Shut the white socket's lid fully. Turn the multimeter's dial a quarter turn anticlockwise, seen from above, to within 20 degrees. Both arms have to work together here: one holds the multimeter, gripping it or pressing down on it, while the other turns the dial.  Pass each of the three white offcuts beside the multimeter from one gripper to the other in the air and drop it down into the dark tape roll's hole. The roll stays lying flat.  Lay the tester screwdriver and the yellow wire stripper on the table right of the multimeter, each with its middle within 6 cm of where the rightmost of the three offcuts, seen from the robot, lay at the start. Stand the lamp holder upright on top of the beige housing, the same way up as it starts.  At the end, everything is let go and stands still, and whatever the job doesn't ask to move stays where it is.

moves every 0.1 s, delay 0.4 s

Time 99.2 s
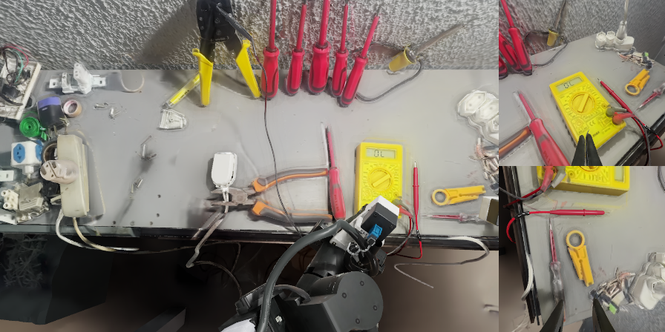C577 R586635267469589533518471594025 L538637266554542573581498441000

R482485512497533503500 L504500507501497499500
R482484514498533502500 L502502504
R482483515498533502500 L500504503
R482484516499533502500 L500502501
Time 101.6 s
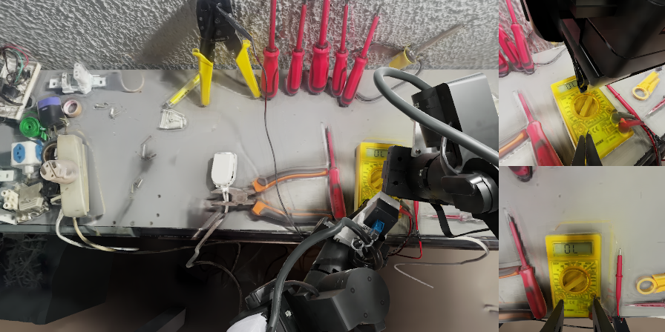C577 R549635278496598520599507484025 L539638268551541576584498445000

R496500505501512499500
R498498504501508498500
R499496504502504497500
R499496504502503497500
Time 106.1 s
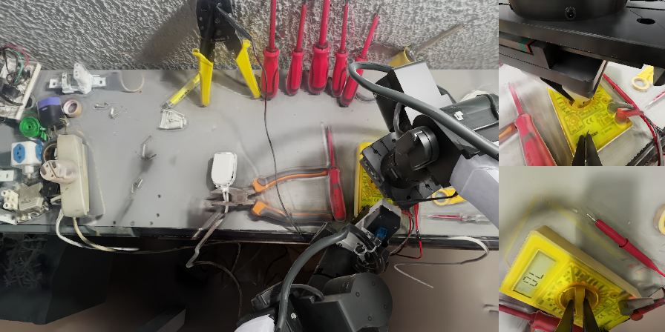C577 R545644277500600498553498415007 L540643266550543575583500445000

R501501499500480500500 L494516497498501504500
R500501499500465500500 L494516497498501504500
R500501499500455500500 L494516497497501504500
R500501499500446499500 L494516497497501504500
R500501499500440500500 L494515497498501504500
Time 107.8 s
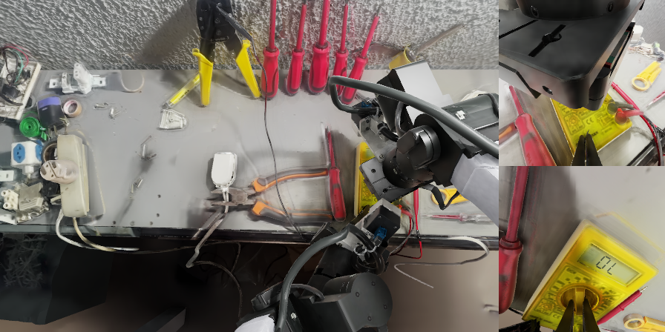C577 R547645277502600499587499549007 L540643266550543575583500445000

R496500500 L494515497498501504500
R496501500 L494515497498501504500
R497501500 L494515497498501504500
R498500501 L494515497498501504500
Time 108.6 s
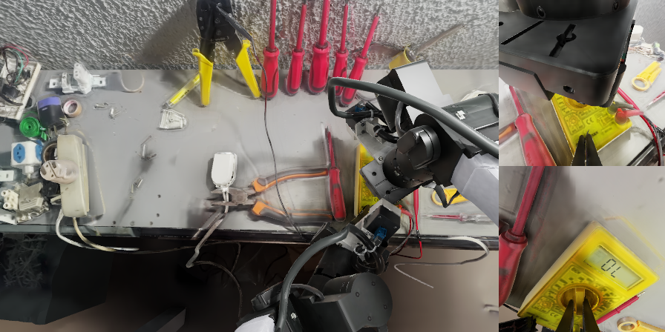C577 R547645277503600499583499556007 L540643266550543575583500445000

L494515497498501504500
L494515497498501504500
L494515497498501504500
L494515497497501504500
L494515497497501504500
L494515497498501504500
R499500500499500501514 L494515497498501504500
R499500500 L494515497498501504500
L494515497498501504500
R504501500501500498491 L494515497498501504500
R504501500501500497494 L494516497497501504500
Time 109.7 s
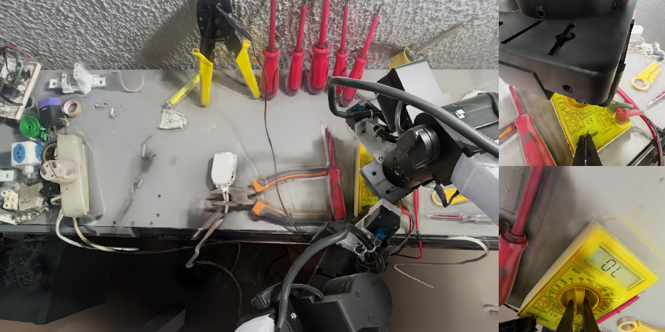C577 R547645276502600498583499556009 L540643266550543575583500445000

R504501499500500498495 L494516497497501504500
R502501498 L494515497498501504500
R502500499 L494515497498501504500
R502500498 L494515497498501504500
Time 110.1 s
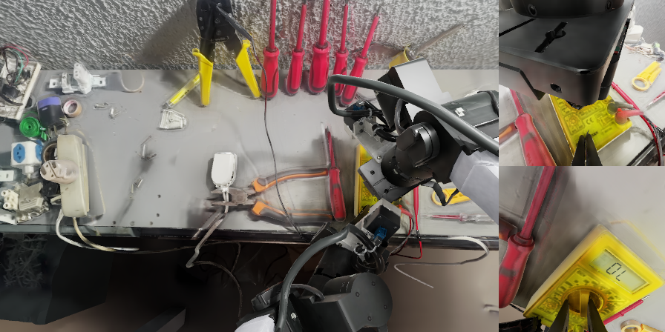C577 R546645277500600497583501556014 L540643266550543575583500445000

R502500498 L494515497498501504500
R501500499 L494515497497501504500
R501500499500500499510 L494516497497501504500
R501500499500500499510 L494515497498501504500
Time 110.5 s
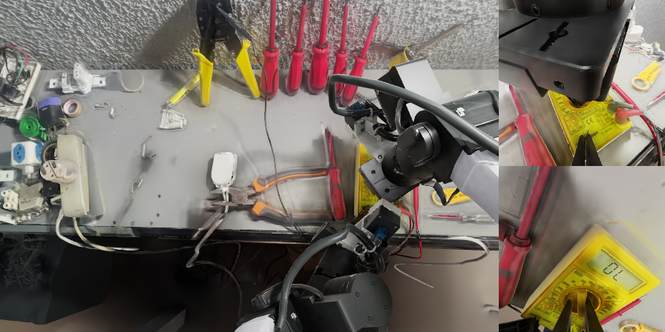C577 R546645277501600498583501556011 L540643266550543575583500445000

R501500499500500499505 L494515497498501504500
R503501500 L494515497498501504500
R503501500 L494515497498501504500
R503500500 L494515497497501504500
R502495500502500499500 L495506497498501502500
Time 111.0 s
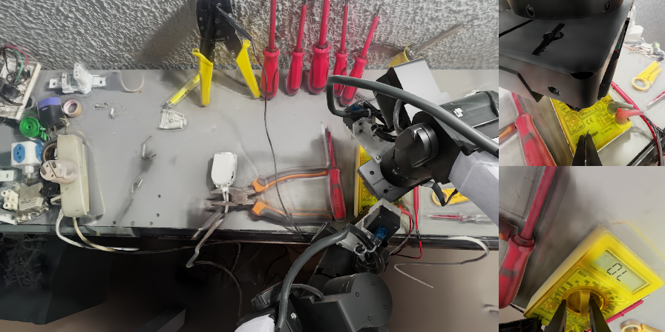C577 R546645277500600497583501556020 L540643266550543575583500445000

R501491502503500500500 L497497498499501500500
R501476504507500501500 L499482499501501498500
R501461506511500502500 L500467500502501495500
R514447501513504504500 L485452493499499497500
R526436496514508505500 L470439487495496500500
R538437489513511506512 L460427486495494499500
R529455492509508505512 L478427495500494491500
R530463487507508505506 L476425497501493490500
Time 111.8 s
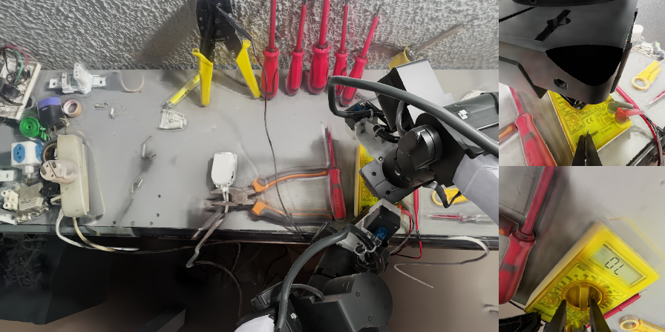C577 R546642276501600500583500556020 L539643266549545575583501445000

R529470485505507505514 L468440497499493494520
R531468482506508506514 L461441498499492494520
R529465485508507506507 L466440502501493492511
R517472489507504506500 L475450505502494492500
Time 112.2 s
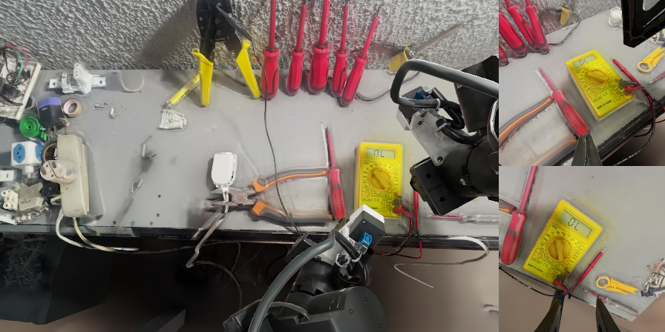C577 R557626274498599512588496547032 L528634260542557571585504447000

R512477490506502505514 L477458507502494492540
R510481490504502505514 L478464505501495494540
R511480490504502505506 L477463505502495494520
R509479492505502505500 L482461505503496492500
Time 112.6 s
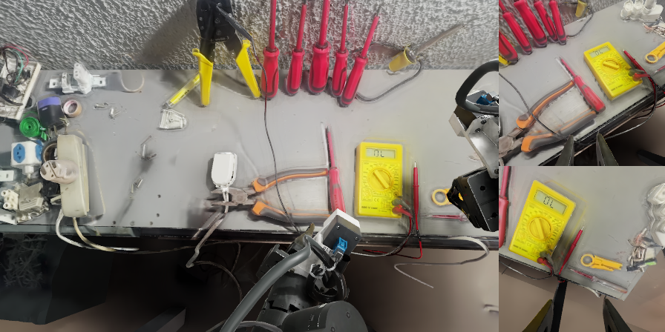C577 R568620270498599515592496538046 L517625256536563569587505450020

R506481493505501505500 L485463505503497492500
R504483494505500504500 L486466505503497492500
R503484494504500504500 L487468505503497493500
R503484494504500504500 L488468505503497493500
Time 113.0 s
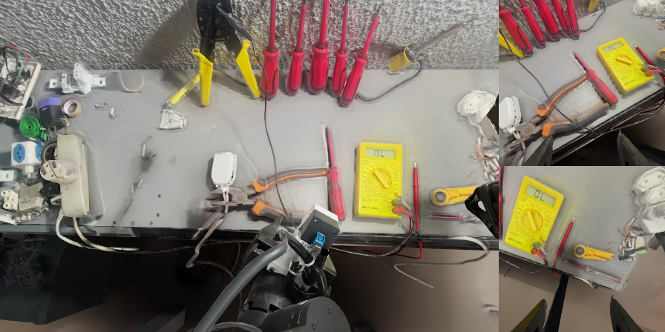C577 R573617267497599517594497535059 L511624256532566568588506453059

R503484494505500504500 L488467505504497493500
R503484494505500504500 L489466505504497492500
R501485495504500504500 L491467505504498492500
R498487497504500504500 L493469505504498492500
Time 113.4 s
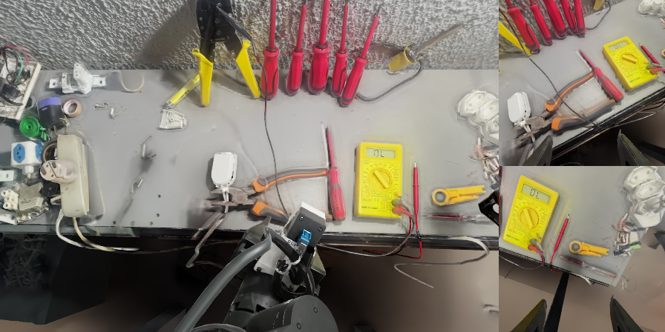C577 R576615266496598518595498533059 L507622256530568567589506455060

R497488498504499503500 L495471505505498492500
R496488498504499503500 L496472505505498492500
R497488497503499503500 L496471505505498492500
R496488497503499503500 L497470505505498492500
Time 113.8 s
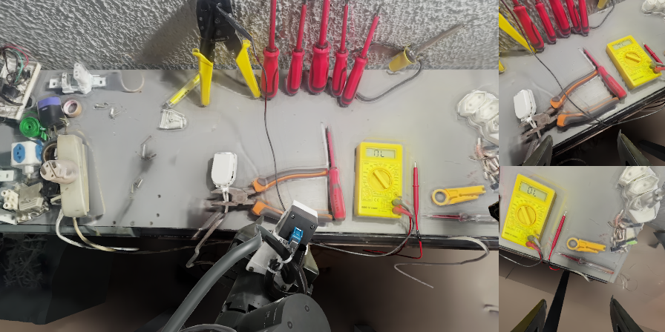C577 R578614265496598519595498531059 L505620256529569566589505455060

R497489499504499503500 L498473504505498493500
R498493500503500502500 L499481503504499495500
R499497500 L499489503502499497500
L498496502
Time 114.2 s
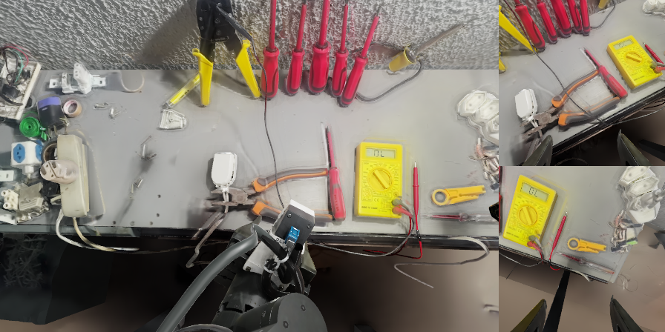C577 R578613265495598520595499532059 L504619256530568567590505456060

L499498501
hold
hold
hold
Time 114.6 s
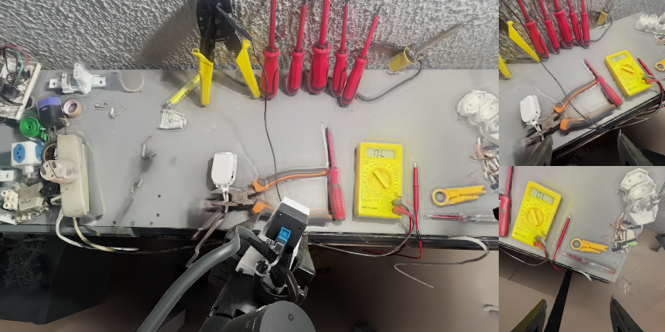C577 R577610264493597522595500532059 L504614257533564569590501457060

hold
hold
hold
hold
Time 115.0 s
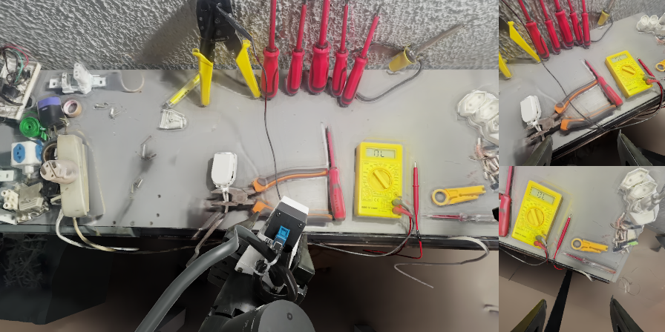C577 R577611264492597522595500532059 L504614257533564569590501457060

hold
hold
hold
hold
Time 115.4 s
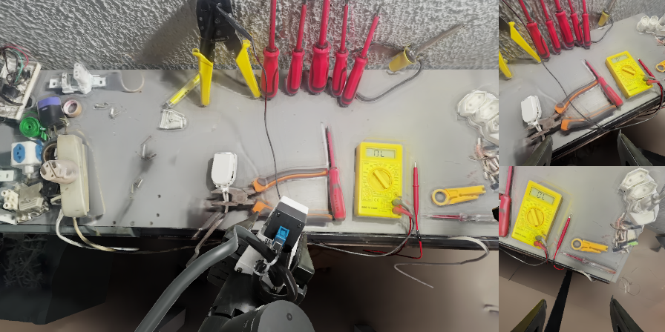C577 R577611264492597522595500532059 L504613257532564569590501457060

hold
hold
hold
hold
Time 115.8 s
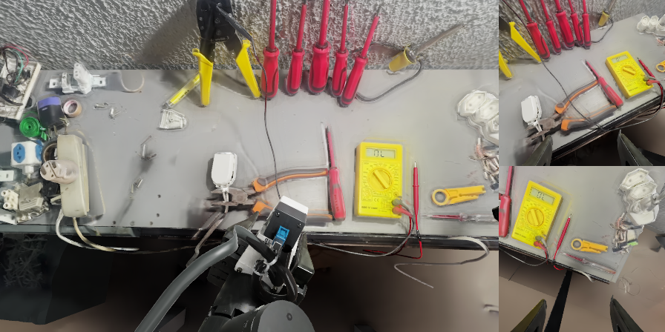C577 R577611264492597522595500532059 L504613257532564570590501457060

done
